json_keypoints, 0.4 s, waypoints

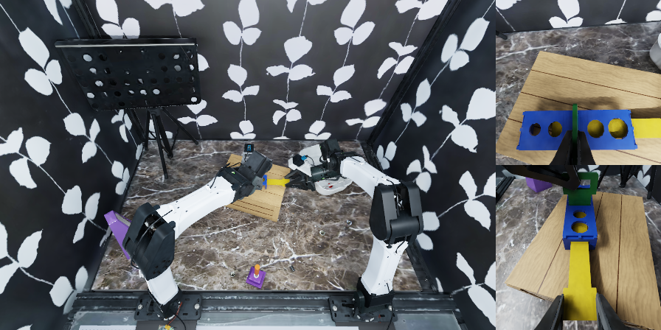R 389 -92 149, 3 86 -50, 100 -4 -1, 33. L 385 61 190, 72 -3 -70, -5 -100 -1, 4. Camera -120 63 871, 63 0 -78, 1 -100 1
{"right": {"points": [385.5, -196.2, 209.3, 362.7, -91.4, 149.3, 415.9, -93.6, 148.8]}, "left": {"points": [298.6, 64.3, 273.9, 383.9, 49.1, 190.1, 385.1, 72.7, 190.4]}}

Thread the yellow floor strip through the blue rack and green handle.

{"right": {"points": [386.1, -182.1, 207.8, 369.0, -77.9, 147.2, 410.8, -79.8, 146.6]}, "left": {"points": [299.8, 62.6, 276.2, 385.1, 48.5, 192.4, 386.2, 68.5, 192.5]}}
